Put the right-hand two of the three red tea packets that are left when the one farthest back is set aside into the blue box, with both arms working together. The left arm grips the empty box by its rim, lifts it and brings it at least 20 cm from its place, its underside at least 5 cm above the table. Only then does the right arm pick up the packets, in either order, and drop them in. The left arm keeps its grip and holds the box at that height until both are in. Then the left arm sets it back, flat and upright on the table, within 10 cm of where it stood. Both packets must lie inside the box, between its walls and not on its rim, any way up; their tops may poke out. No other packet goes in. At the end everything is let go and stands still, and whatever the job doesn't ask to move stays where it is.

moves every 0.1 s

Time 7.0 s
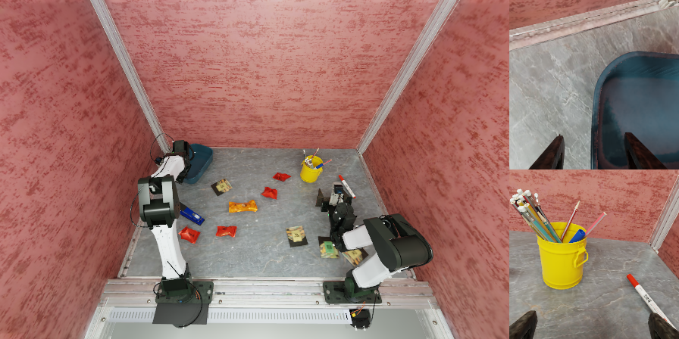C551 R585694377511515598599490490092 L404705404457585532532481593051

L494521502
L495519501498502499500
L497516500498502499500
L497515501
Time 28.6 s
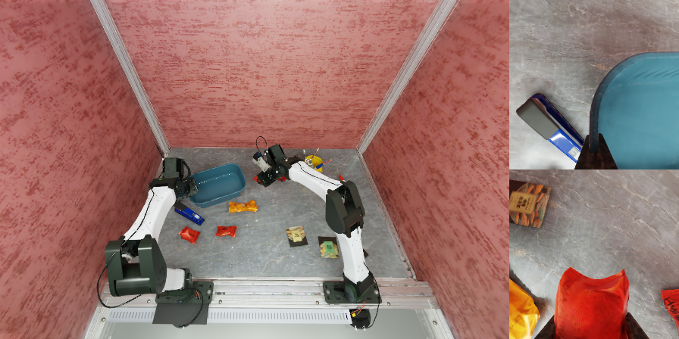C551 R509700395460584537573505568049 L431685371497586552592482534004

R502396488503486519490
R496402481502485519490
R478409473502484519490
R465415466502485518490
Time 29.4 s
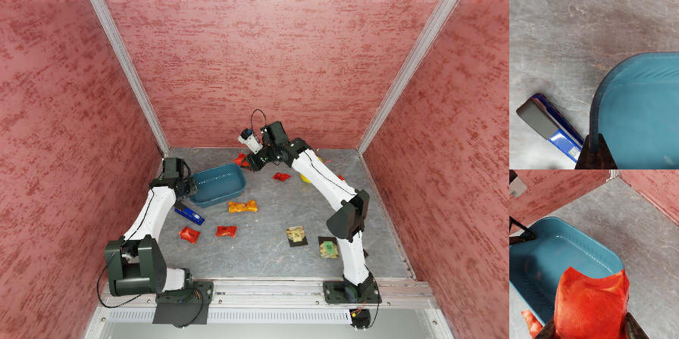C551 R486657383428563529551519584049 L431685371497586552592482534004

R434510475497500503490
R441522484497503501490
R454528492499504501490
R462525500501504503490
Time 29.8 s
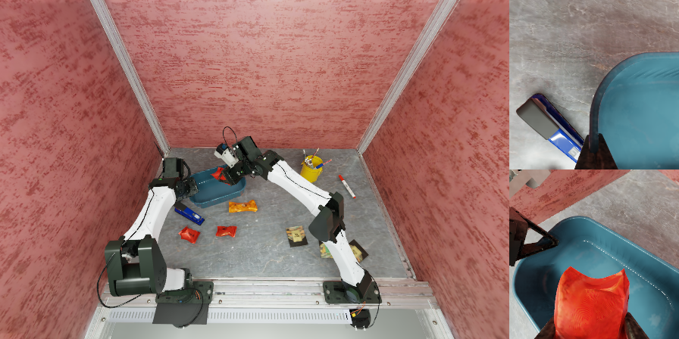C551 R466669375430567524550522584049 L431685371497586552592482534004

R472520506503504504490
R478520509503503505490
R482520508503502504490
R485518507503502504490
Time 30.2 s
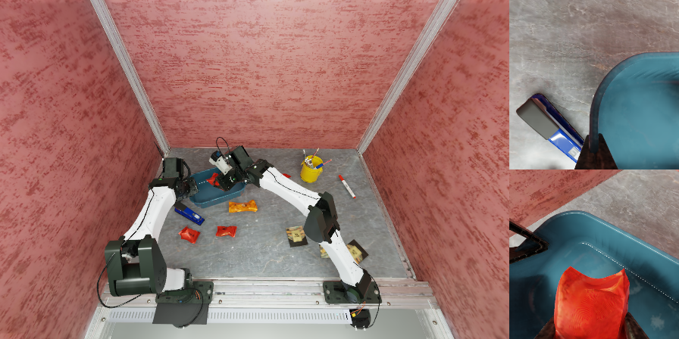C551 R460679376430566526552522583049 L431685371497586552592482534004

R487511506503501504490
R489504505503501504490
R491496504503500505490
R494493502502500504490
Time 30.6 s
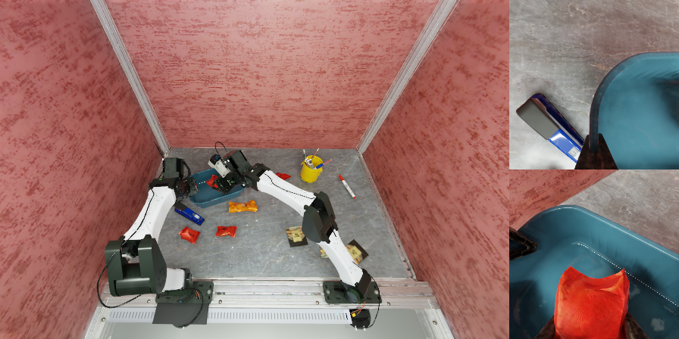C551 R458684377429565527552522583049 L431685371497586552592482534004

R496493501501500503490
R496491501501500503490
R496491501501500503490
R497491501502500503490
R497491501502500503490
R497492501
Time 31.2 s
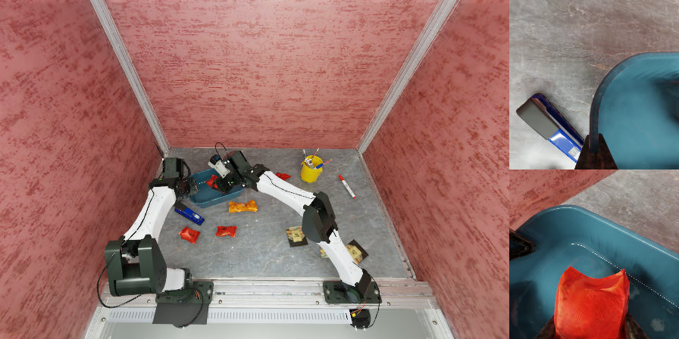C551 R458684377429565528552522582049 L431685371497586552592482534004

R497490500
R497490500
R497490500
R497490500
R497490500
R497490500
R497490500
R497490500
R497490500
R497490500
R497490500
R497490500
R497490500
R498491500
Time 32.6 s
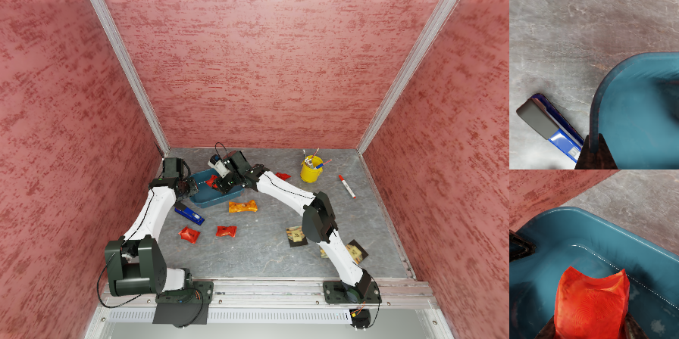C551 R458684378429564528552522583049 L431685371497586552592482534004

R498491500
R499492500
R499492500
R499492500501500501530
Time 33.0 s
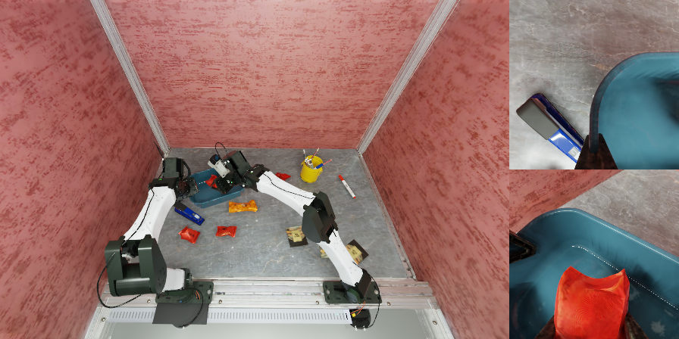C551 R458684378429564528552522583050 L431685371497586552592482534004

R499492500501500501530
R499492500501500501526
R499492500
R500492500
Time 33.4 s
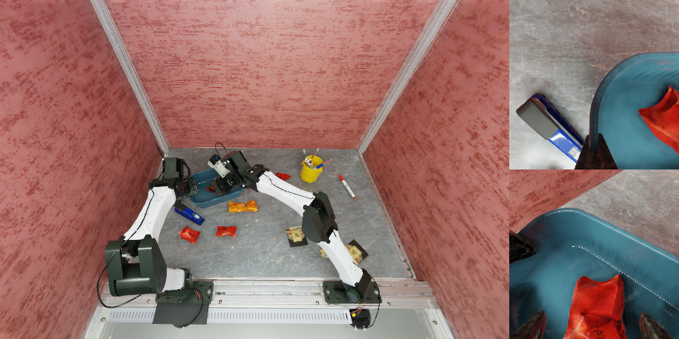C551 R458684378429564528552522583077 L431685371497586552592482534004

R499492500
R502483499
R505474497
R513455490
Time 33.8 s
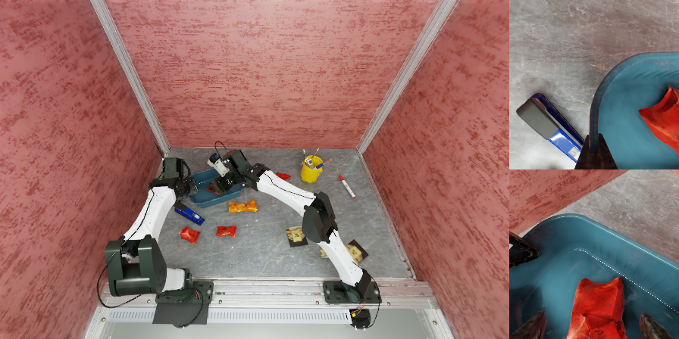C551 R457682378428564528552522583077 L431685371497586552592482534004

R521440483
R529430464501497498500
R533420449502494498500
R532437431504488494508
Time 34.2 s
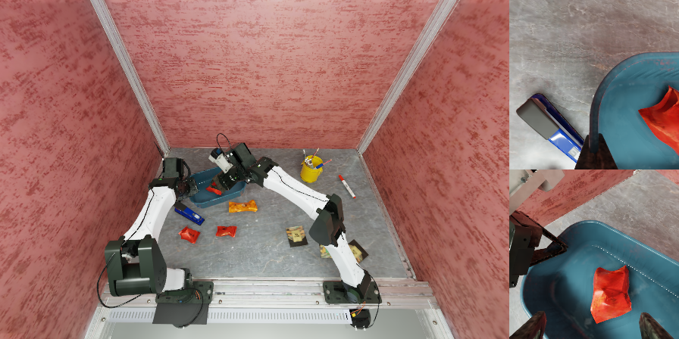C551 R463665369428564527550521584079 L431685371497586552592482534004

R530466420503483488508
R526508431502481483505 L501500504
R521534447502482481500 L500500509
R520549465502483481505 L500500517
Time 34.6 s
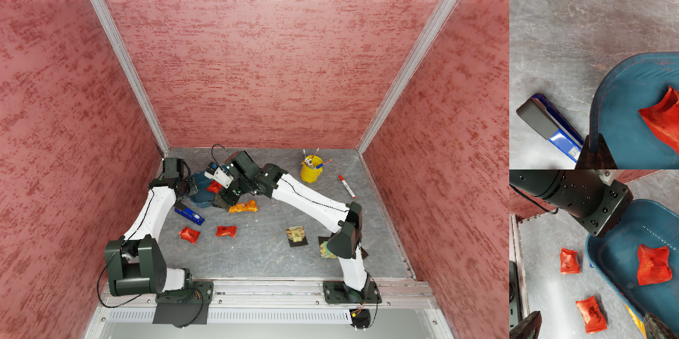C551 R468664348432572515535514593086 L431685371497586551592482534004

R518547473503483483505 L499499524
R516540481504483486505 L500497525
R512538483505482488500 L500495521
R509549487504480487500 L500495515
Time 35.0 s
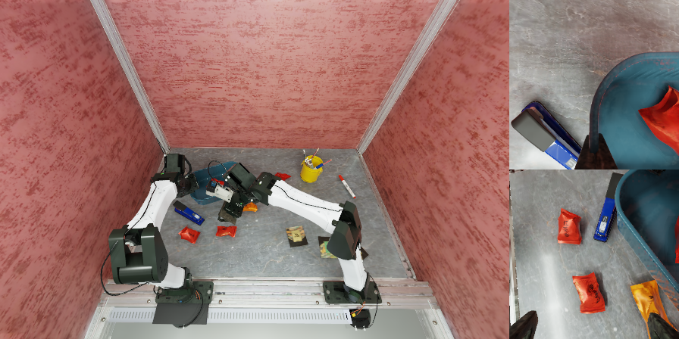C551 R471678343442581508523506597091 L430686375497587550592483534004

R508561491504479486500 L500496512
R506564494503481486500 L500496510
R506563494501484488500 L501496510
R505545495501488492500 L501496510
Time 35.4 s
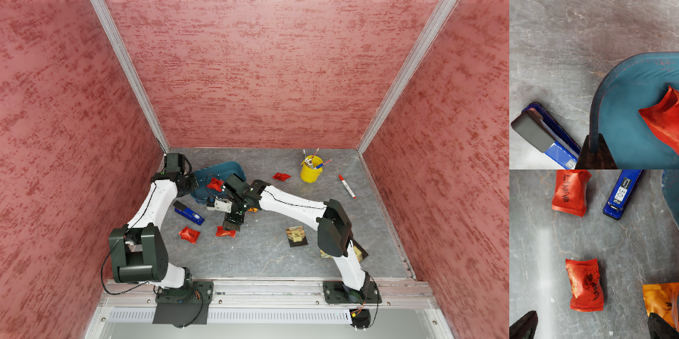C551 R473696342452588502508503600091 L430686376498587550592483534004

R503530496501490495500 L500496510
R502515497501493498500 L500496510
R502509497500495498500 L500496510
R504507496499497498500 L500496510
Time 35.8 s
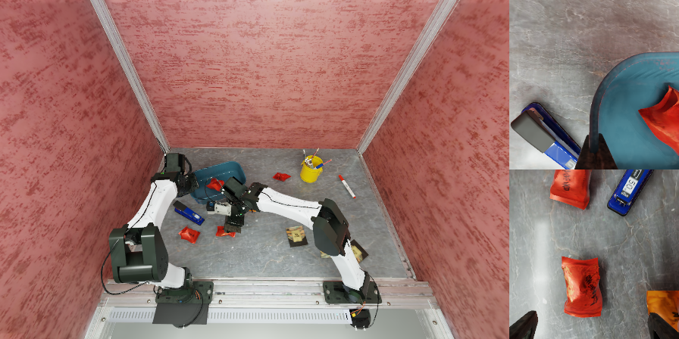C551 R473699342453588501503500600091 L430686376498586550592483534004

R505508496499497498500 L500496510
R504508496499498498500 L500496508
R505508496498498497500 L501497506
R505507495498498497500 L501499503
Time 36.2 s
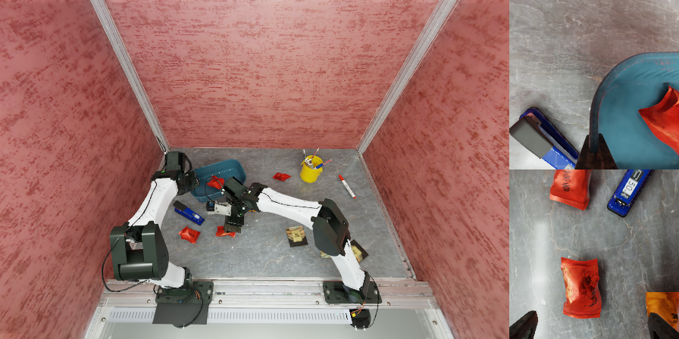C551 R472700342452588501502500600091 L430685378498586551592482534004

R506507495498498497500
R506507495498498497500
R506507495498498497500
R505507495498498497500
R506507495498498497500
R505507495498499497500
R505507495498499497500
R506507496498499497500
R506507495498499497500
R506507495498499497500
R505507496498499497500
R505507496498499497500
R505507495498499497500
R505507495498499497500
R506507496498499497500
R505507496498499497500
R505507496498499497500
R505507496498499497500
R504513494498498497500
R502520492498498497500
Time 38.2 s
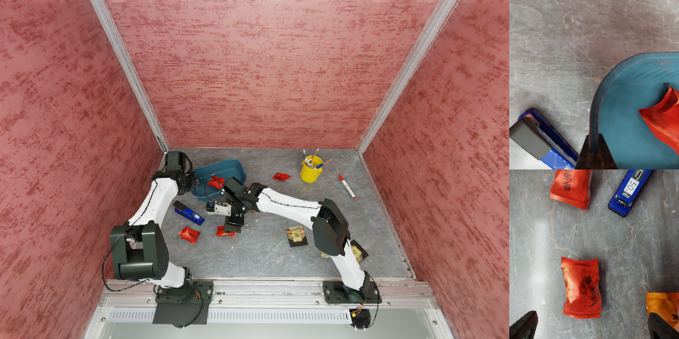C551 R472700342453588501501500600091 L431685378498586552592482534004

R498531489498497497500
R495537489498497498500
R493535491499497499500
R494524495
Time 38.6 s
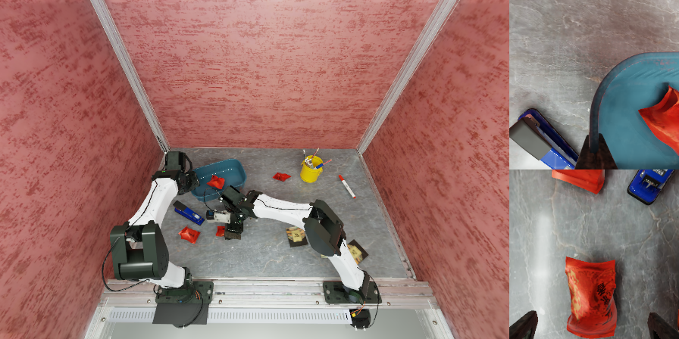C551 R472710339456590498499502600091 L431685378498586552592482534004

R494516499
R494513500
R496514499
R498517498
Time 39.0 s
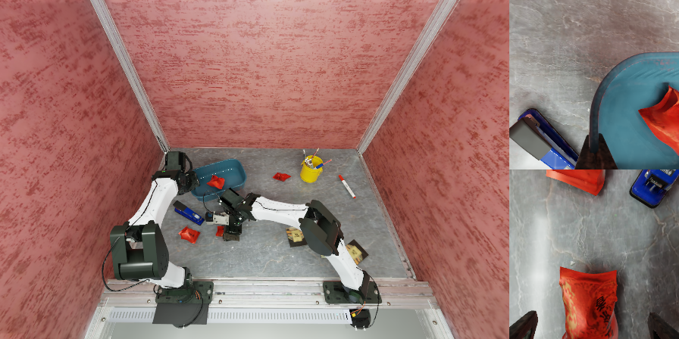C551 R470714339454589498498501600091 L431685378498586552592482534004

R499516498
R499512498499499499500
R499511498
R499511498
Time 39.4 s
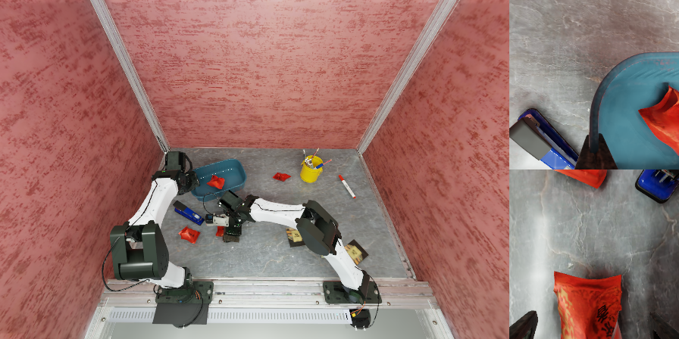C551 R470718338455589498498501600091 L431685378498586552592482534004

R498511498
R499509498
R499506498
R500504498
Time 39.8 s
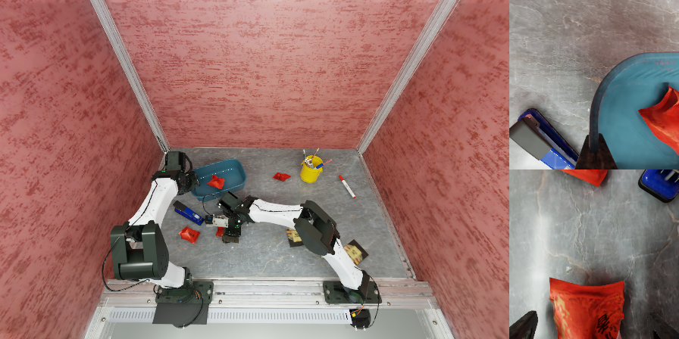C551 R469719338455589498498501600091 L431685378498586552592482534004

R501503498
R501504498
R501504498
R501504498
R501503498
R501504498
R501504498
R501503498
R501503498
R501503498
R501503498
R501504498
R501503498
R501503498
R501502498
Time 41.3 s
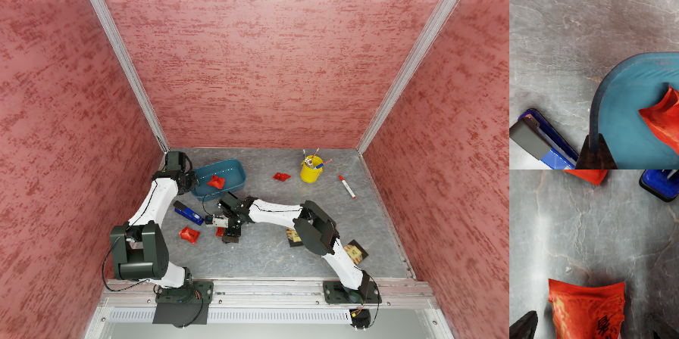C551 R469720338455589498498501600091 L431685378498586552592482534004

R501502498
R501502498
R501502498
R501502498
R501502498
R501501499
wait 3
R501500499500499500460
R501501500500499500460
R501501500500500500460
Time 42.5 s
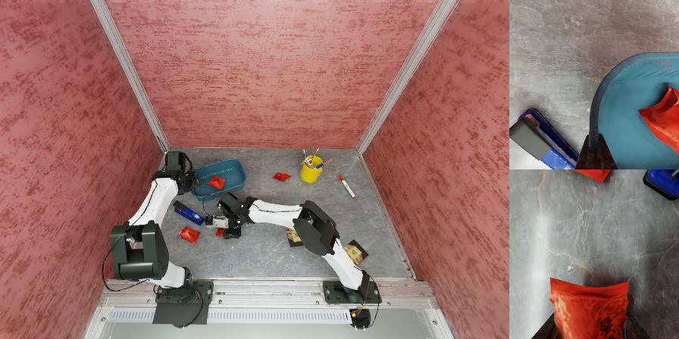C551 R469720338455589498497501600048 L431685378498586552592482534004

R500500500500500501460
R500499500500500501460
R500499500500500500460
R500499500500500500460
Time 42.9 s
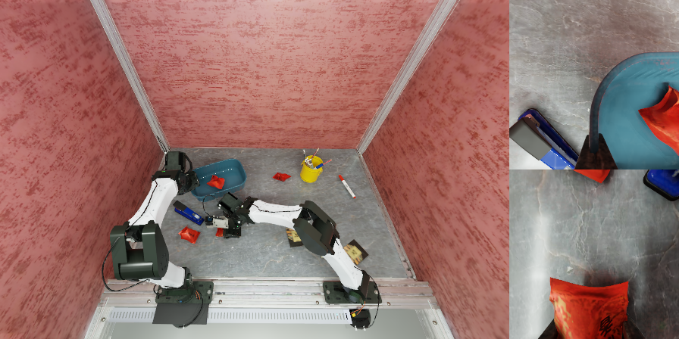C551 R469721338455589498497501600045 L431685378498586552592482534004

R501490501
R501481501
R502459503500502501490
R502438506500504503490
R500416509502509507490
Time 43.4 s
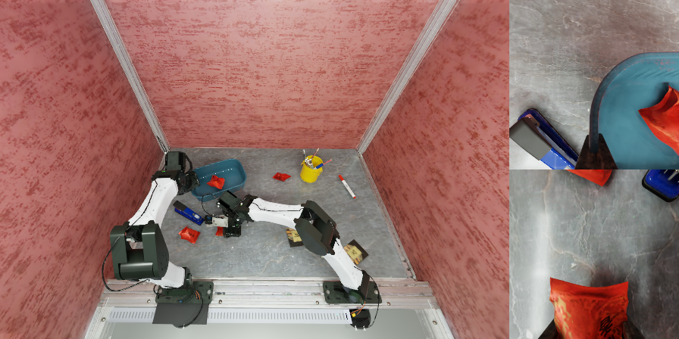C551 R469716338457590497498502600045 L431685378498586552592482534004

R501399511503513511490
R503390512503518514490
R505391513504521515490
R507397516503523514490 L500500495
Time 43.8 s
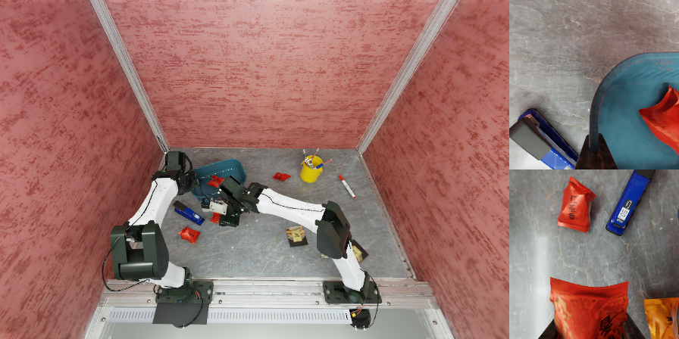C551 R468689340446584506511500599045 L431685378498586552592482534004

R510403519503524513490 L500500490
R514410531502524513490 L500500483
R520415539502524513490 L500500476
R528432556502522512490 L500500475
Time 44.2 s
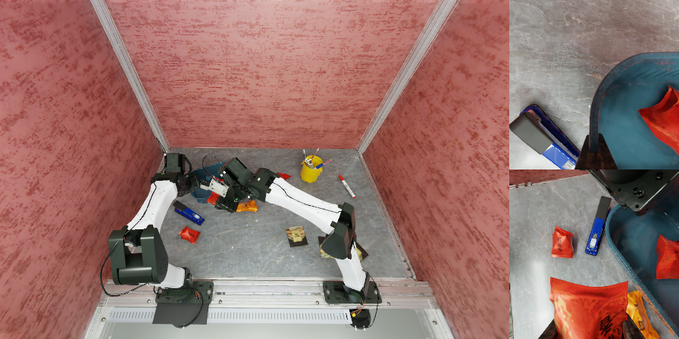C551 R468665348438576519529500596045 L431685375498585552592482534004

R533450569502521511490 L499501478
R528482571501515507490 L499503484
R519508568500509503490 L499506487
R503530551499503501490 L499506489
